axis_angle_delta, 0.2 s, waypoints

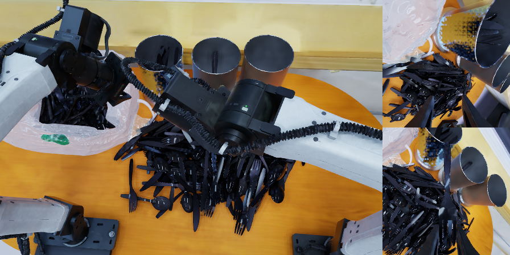R 231 -1 248, 67 9 -74, 58 -68 45, 23. L 310 190 197, 37 -36 -86, 62 -59 51, 38. Camera -67 0 729, 46 7 -88, 8 -100 -3

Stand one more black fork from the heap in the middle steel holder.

right position: 4.3 -2.5 2.5; rotation: -0.86 -0.03 0.51 21.1; gripper: 2.0
left position: -2.2 1.1 -1.4; rotation: 0.63 -0.77 -0.10 10.3; gripper: 3.8
